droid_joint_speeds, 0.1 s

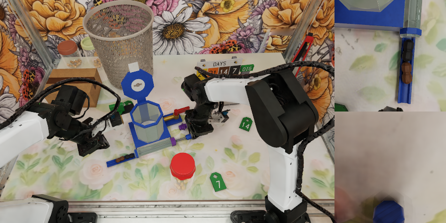R joints 30 116 75 -48 -10 100, 300 -97 16, -7 16 -98, -94 -34 1, 18. L joints -14 70 44 -49 18 51, 218 196 100, 17 -37 -91, -92 -39 -2, 14. Camera -123 -23 721, 60 3 -80, 0 -100 -3

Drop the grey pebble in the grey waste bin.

[-0.44, -0.04, -0.07, -0.05, 0.00, -0.49, 0.98, 0.39, 0.23, 0.78, -0.10, 0.19, -0.21, 0.89]
